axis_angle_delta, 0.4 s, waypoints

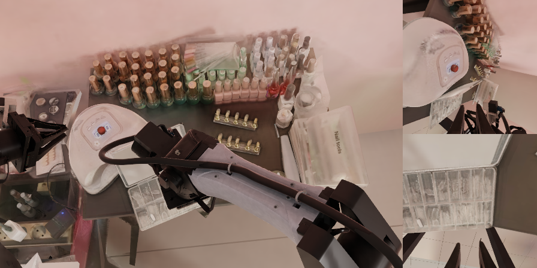R 283 39 77, 14 0 -99, 27 -96 4, 19. L 400 282 166, 49 -69 -53, 32 -42 85, 12. Camera 42 36 823, 45 -4 -89, -9 -100 0

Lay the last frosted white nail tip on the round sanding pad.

right position: -2.0 8.3 -1.6; rotation: 0.28 0.37 0.89 11.3; gripper: 2.0
left position: 0.0 0.0 0.0; rotation: -0.27 -0.88 -0.38 0.1
